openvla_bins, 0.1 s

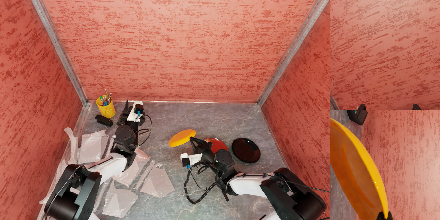R 125 135 818, -56 -59 59, -1 -70 -71, 3. L -142 -28 776, -3 -89 46, 91 16 38, 44. Camera 870, 2 -65 -76

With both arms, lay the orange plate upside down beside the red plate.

128 133 133 127 128 128 0 123 128 132 125 129 114 121
